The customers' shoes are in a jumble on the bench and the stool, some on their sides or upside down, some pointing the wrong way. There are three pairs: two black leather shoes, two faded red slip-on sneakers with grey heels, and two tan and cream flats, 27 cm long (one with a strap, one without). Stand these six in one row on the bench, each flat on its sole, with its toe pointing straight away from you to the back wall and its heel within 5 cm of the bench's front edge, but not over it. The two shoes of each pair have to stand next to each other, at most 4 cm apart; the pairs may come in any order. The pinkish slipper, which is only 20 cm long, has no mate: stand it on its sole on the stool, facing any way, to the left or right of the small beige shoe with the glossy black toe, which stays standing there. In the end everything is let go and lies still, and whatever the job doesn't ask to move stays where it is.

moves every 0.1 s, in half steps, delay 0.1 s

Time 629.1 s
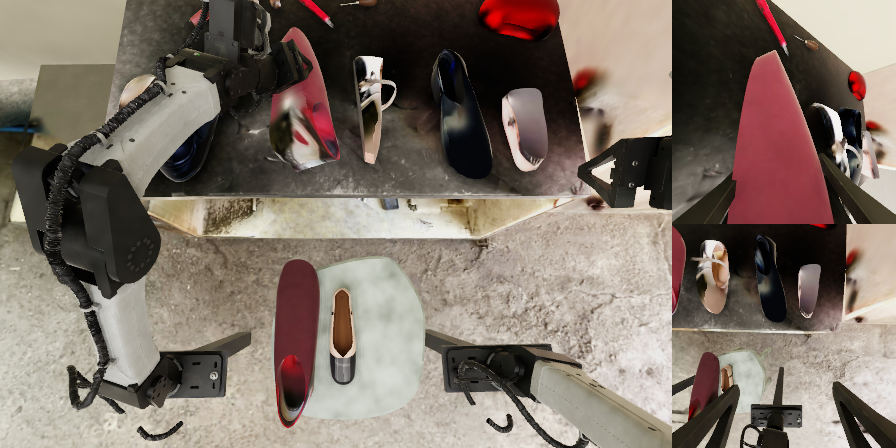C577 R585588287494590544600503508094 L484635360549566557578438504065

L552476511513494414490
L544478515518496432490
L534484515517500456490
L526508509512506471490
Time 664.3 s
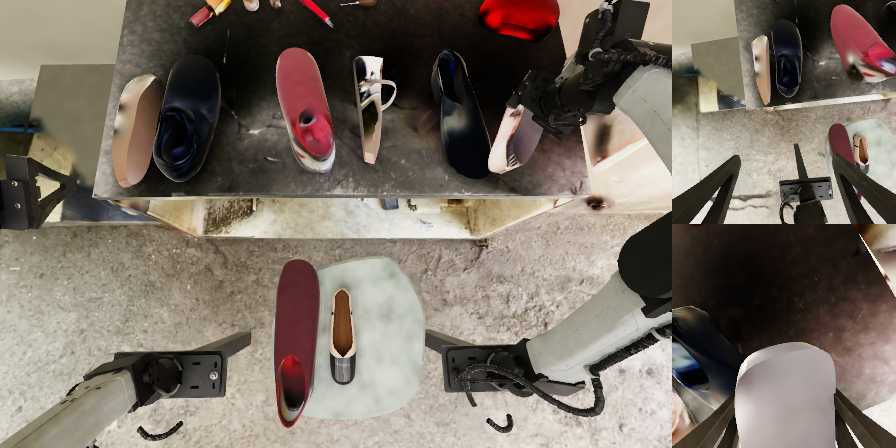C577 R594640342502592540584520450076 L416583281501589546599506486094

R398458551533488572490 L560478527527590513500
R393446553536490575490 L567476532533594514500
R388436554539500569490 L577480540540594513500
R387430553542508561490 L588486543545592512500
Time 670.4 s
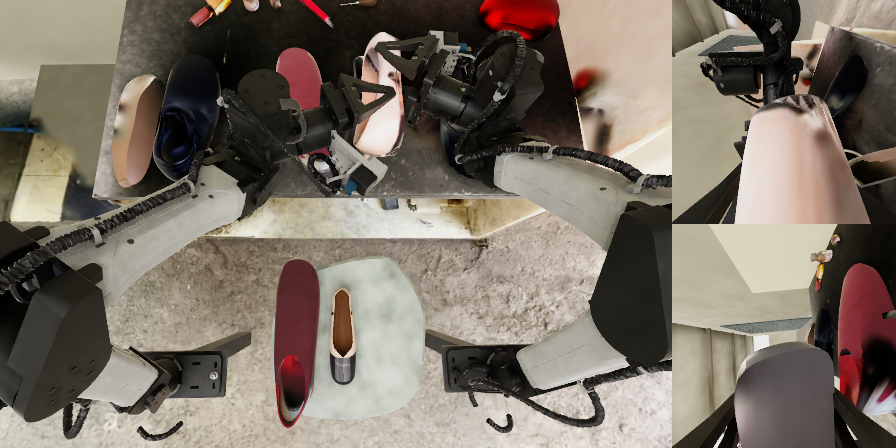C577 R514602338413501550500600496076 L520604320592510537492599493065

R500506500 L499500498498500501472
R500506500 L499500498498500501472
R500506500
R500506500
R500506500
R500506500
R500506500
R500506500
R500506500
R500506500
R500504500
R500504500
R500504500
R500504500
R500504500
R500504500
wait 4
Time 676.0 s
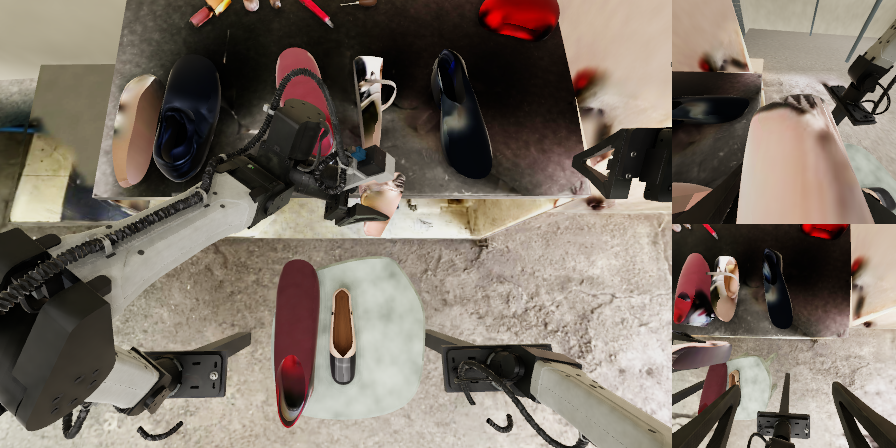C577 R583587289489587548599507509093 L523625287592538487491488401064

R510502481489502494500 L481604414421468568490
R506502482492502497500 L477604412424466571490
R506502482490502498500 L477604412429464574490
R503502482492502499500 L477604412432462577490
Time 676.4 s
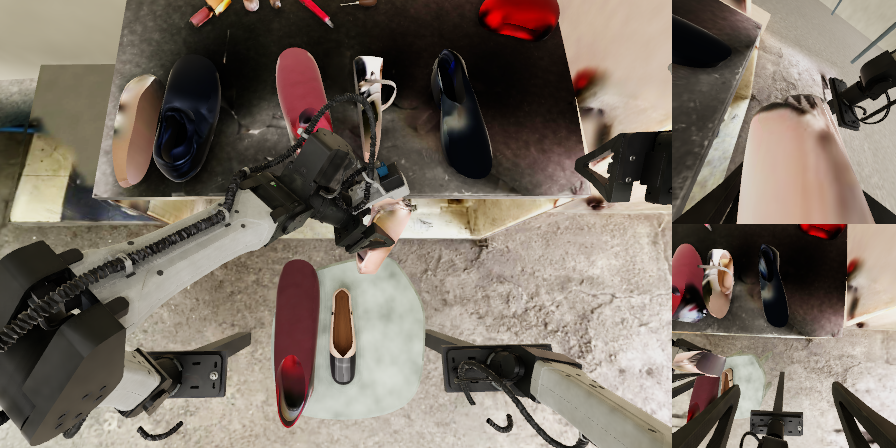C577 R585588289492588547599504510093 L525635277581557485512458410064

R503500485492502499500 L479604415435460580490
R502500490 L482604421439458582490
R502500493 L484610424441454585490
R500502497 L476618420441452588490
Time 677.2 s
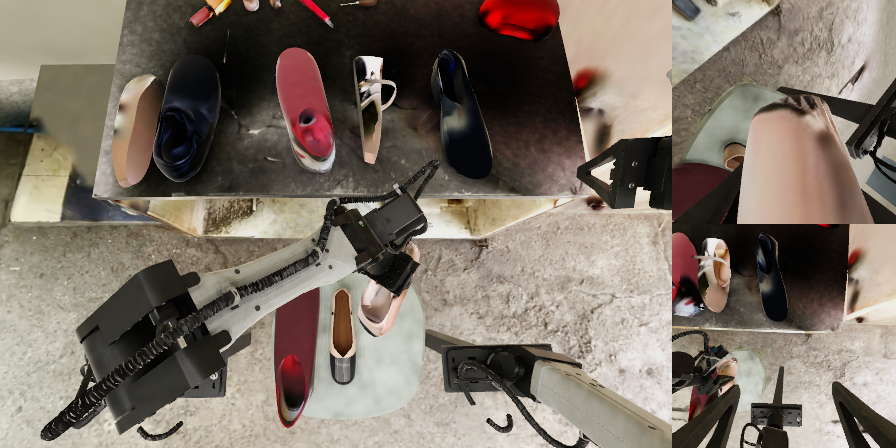C577 R585588287493590543599503510093 L533655258542588477572452450064

L462612414459438591490
L461612415461436589490
L456610422466438583490
L454608429472440577490
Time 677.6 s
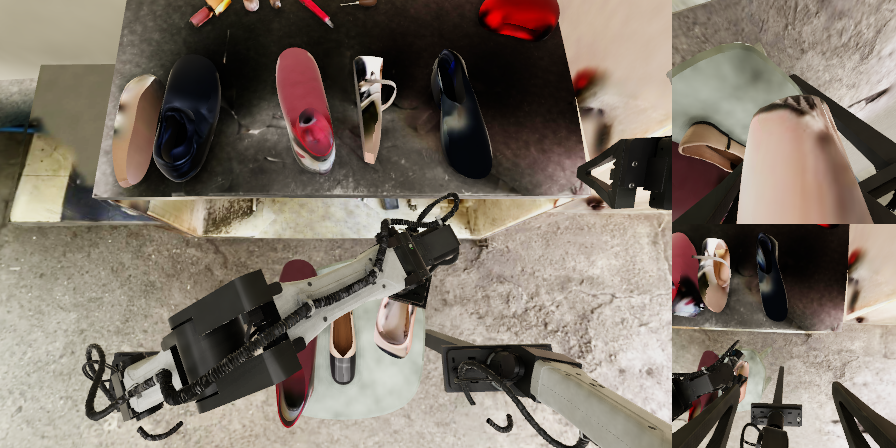C577 R585588287493590543599503510093 L539668249523593473593471479064

L446604441477450565490
L444602451482460555490
L439590463485476544490
L444580475488488535490
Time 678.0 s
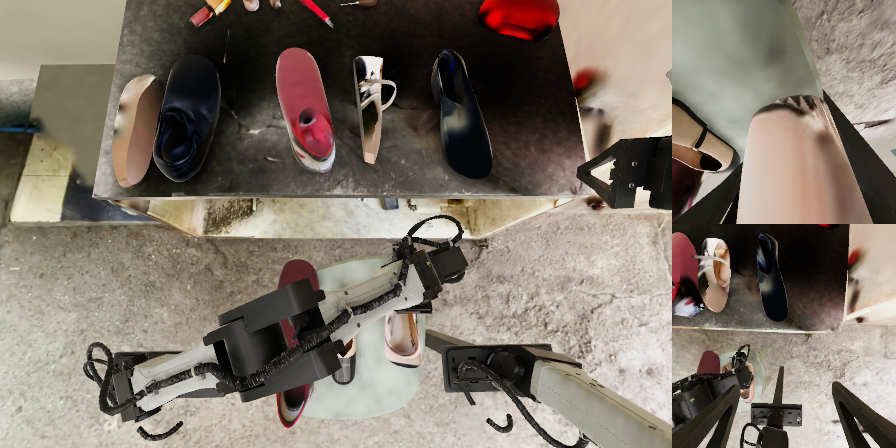C577 R585588287493590543599503510093 L540679243512594470599488503064

L450560479490496528490
L453546480490500525490
L453538480491500523490
L453536480491500523490
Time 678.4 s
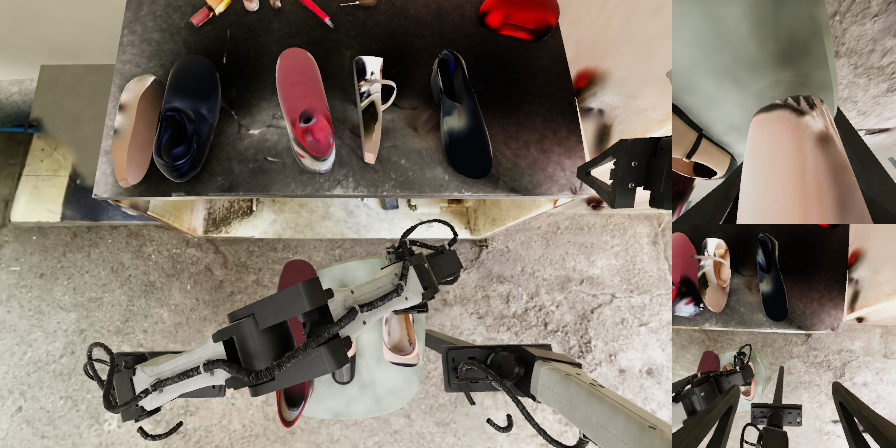C577 R585588287493590543599503510093 L540683243511595469599491507064

L450538479490500525490
L449538478490502525490
L452534478490502525490
L455520481491502521490
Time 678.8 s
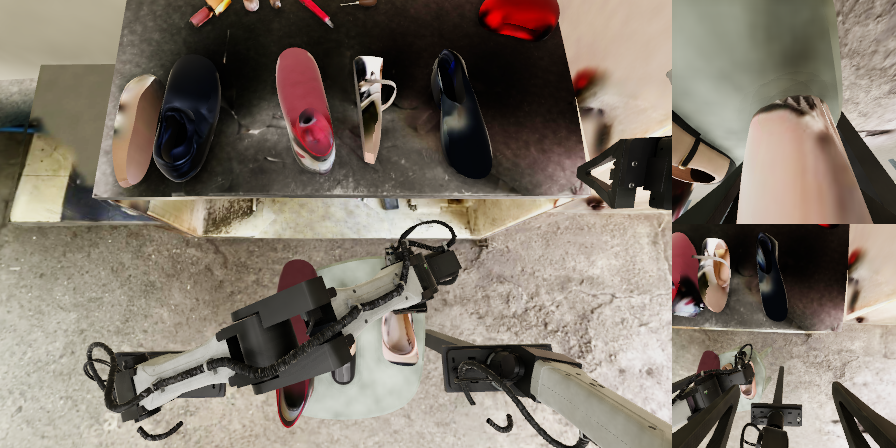C577 R585588287493590543599503510093 L539687243509595469600493507064

L466504485493502517490
L477494488496502511490
L482494492497502508490
L489496494
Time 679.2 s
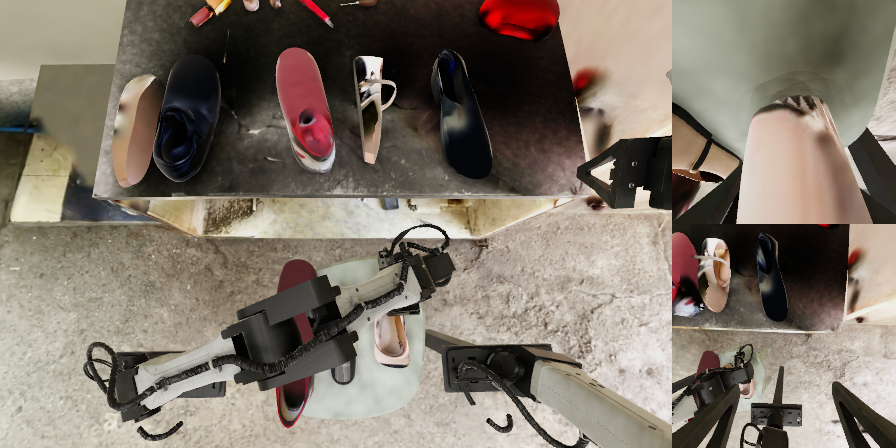C577 R585588287493590543599503510093 L535689241502594466600500507064

L495496497
hold
L503496500
L504498499
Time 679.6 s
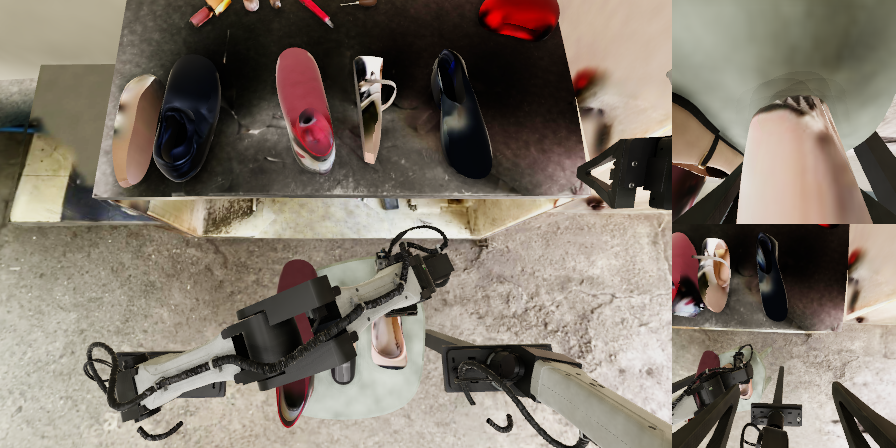C577 R585588287493590543599503510093 L533689240500594465600503507064

L504498502
hold
hold
hold
L503514497499498498490
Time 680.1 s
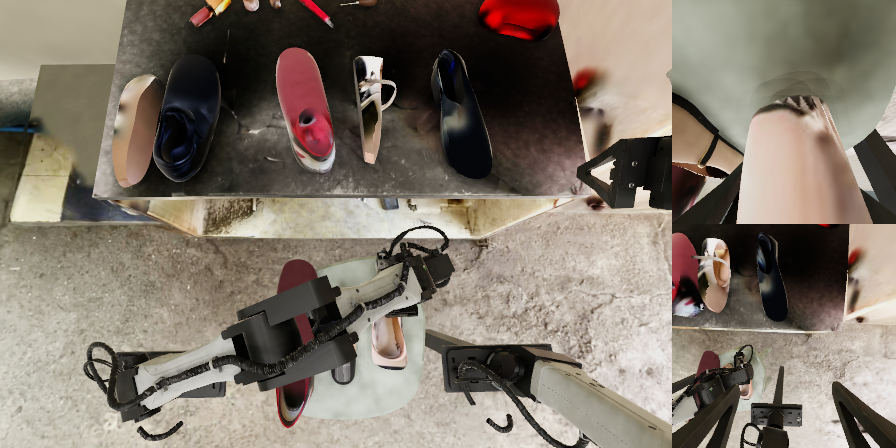C577 R585588287493590543599503509093 L534688240500594465600502506064

L505530493496498498490
L506540492
L508548491496496498490
L508538491496496498490
L510524494496496495490
L512522495496496495490
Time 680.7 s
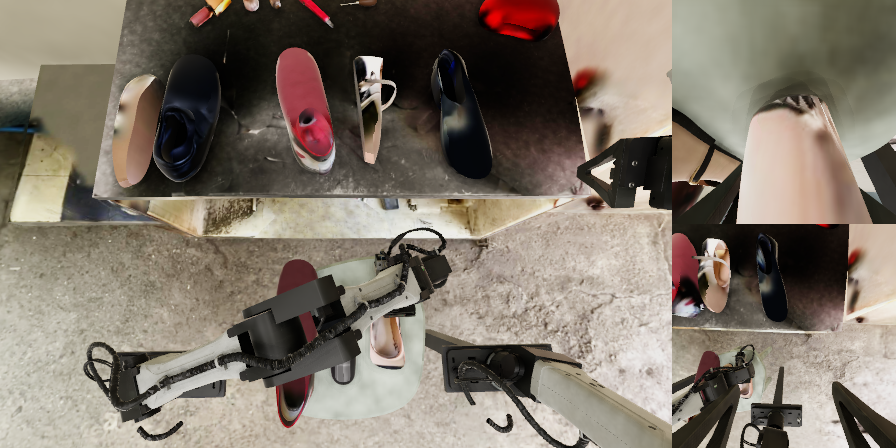C577 R585588287493590543599503509093 L533692240499594465600504506064

L512522495496496495490
L512522495496496495490
L510522494498496494519
L510520494498496494519
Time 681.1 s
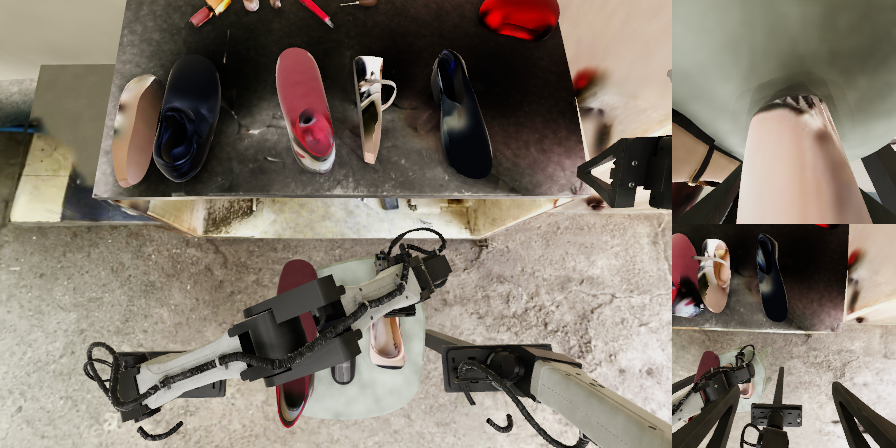C577 R585588287493590543599503510093 L533692240498593465600504506065

L508520493496496495516
L496508493
L493500495
L489500496
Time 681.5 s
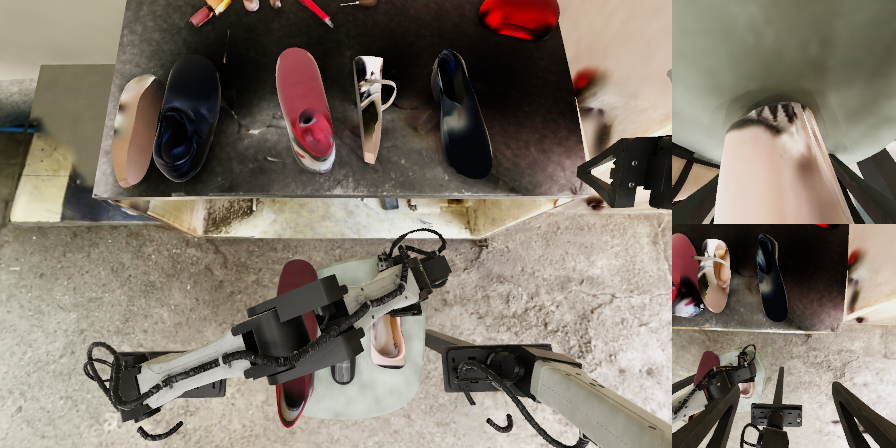C577 R585588287493590543599503509093 L536694240503593464600500508082

L487484500
L488468505
L488438510
L487406516
L487378527504506507500
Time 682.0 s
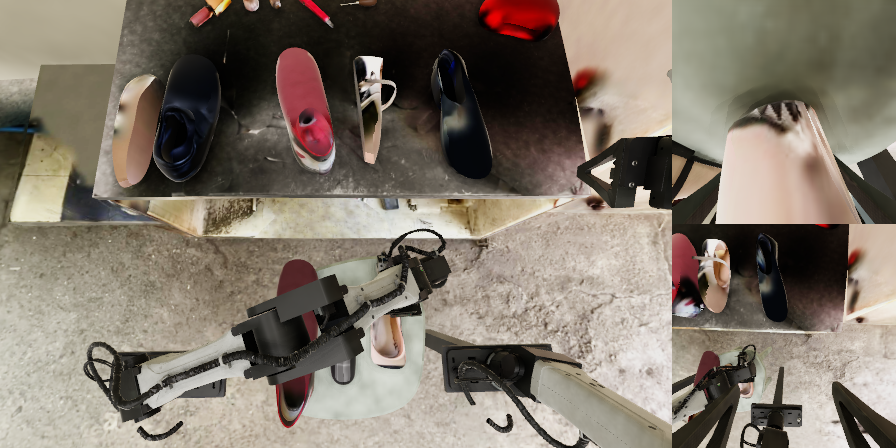C577 R585588287493590543599503509093 L535694239502593463600501508082

L490354543511512509500
L488334571523524512500
L473326594534536518500
L445326611537542521512
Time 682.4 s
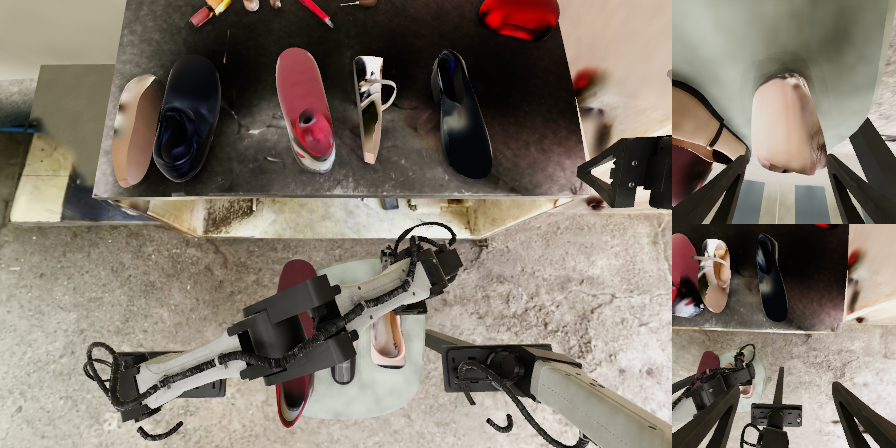C577 R585588287493590543599503509093 L535682242495594465600506503082

L421328619537546524512
L397336626529542518507
L393332633519540507500
L398326636511532488500
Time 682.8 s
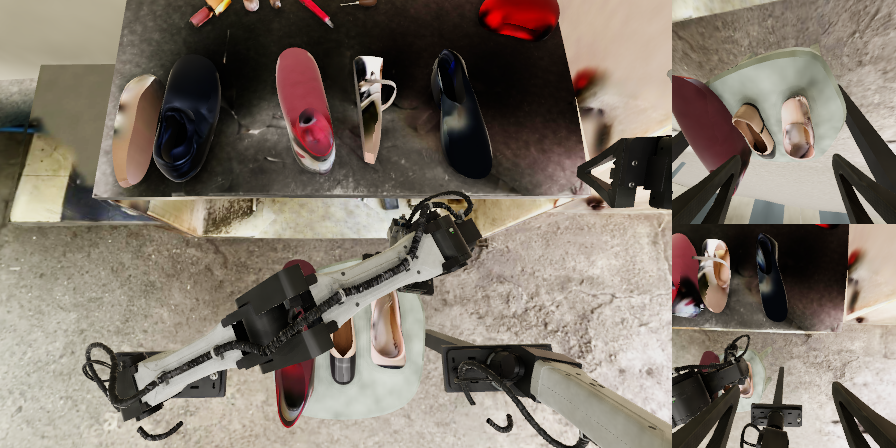C577 R585588287493590543599503509093 L529666258485596478598512487093

L410324634505526472500
L412332624503516461500
L420342612499508453500
L426354598499492453500
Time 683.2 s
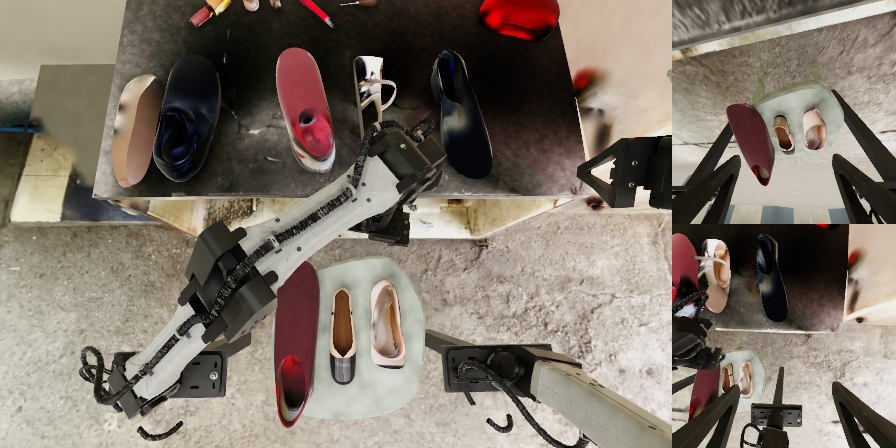C577 R585588287493590543599503509093 L518650277493598480598503483093

L430366590500480457500
L436380585512468474500
L440386581524460488500
L443396581539460506500
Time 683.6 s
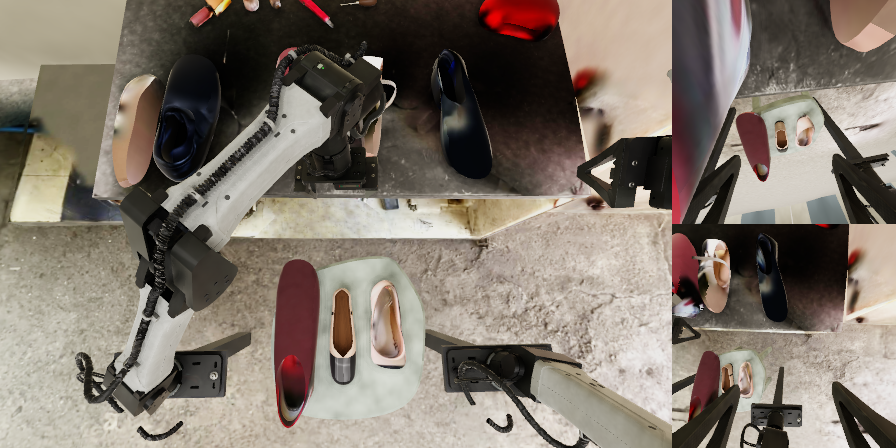C577 R585588287493590543599503509093 L505637298515597480599484499093

L441402588552460521500
L440412599563466530500
L438422606570472535500
L440442599564480534500
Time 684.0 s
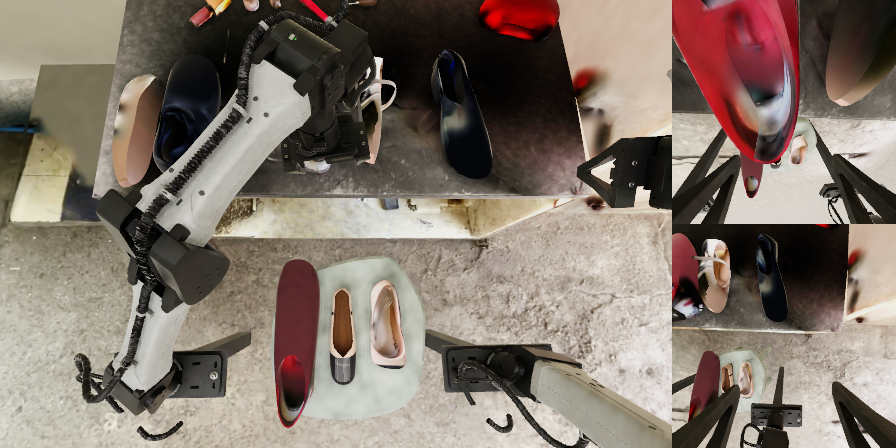C577 R585588287493590543599503509093 L500631309510599500599490513093

L449450597562484531500
L463450582552490524500
L471452567545492519500
L478456548535494512500
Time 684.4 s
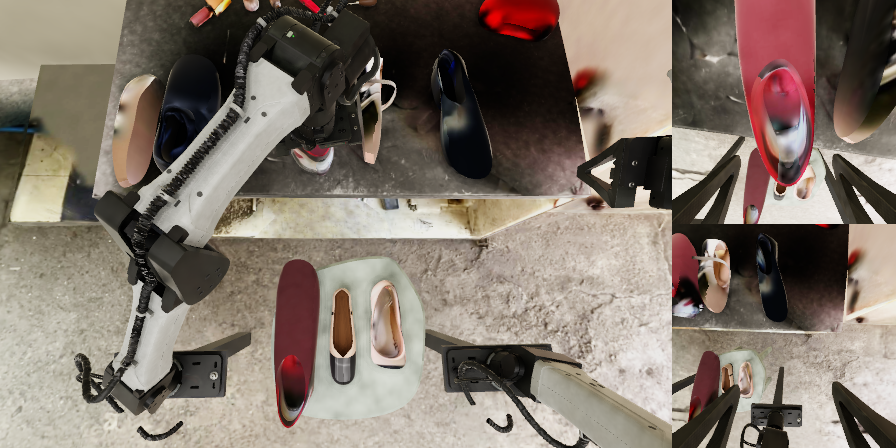C577 R585588287493590543599503509093 L495630319496598519598500518093

L483458536526496509500
L485460526522498507500
L487460522518498506500
L487460522518498506500
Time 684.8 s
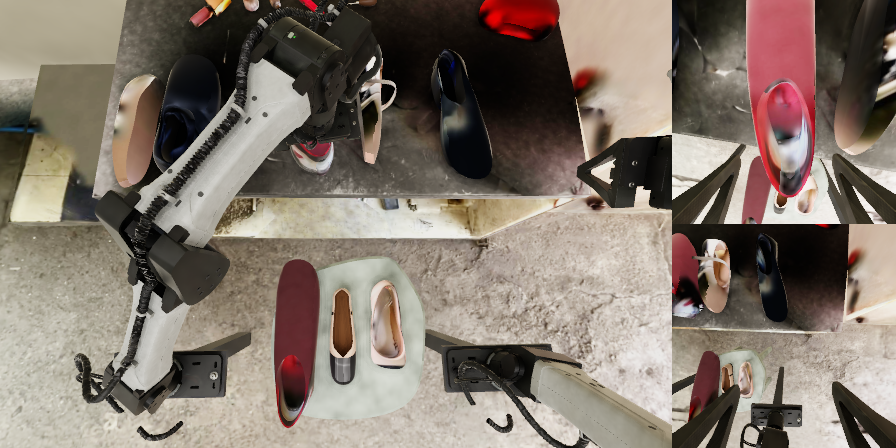C577 R585588287493590543599503509093 L494630322493597525598502519093

L487460519517498504500
L489462518515498503500
L493464514514500501500
L496466511511500498500
